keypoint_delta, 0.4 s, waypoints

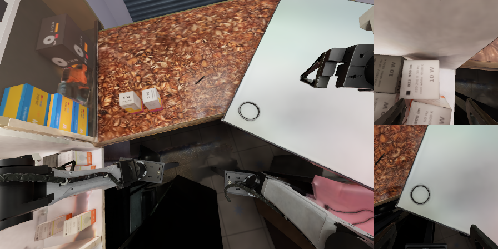R 301 253 178, 6 89 46, 99 0 -14, 93. L -534 478 -21, -22 75 63, 95 1 32, 77. Camera 567, -7 95 29, 100 7 0

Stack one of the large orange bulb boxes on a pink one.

R500500500 L481503501495491507504494508
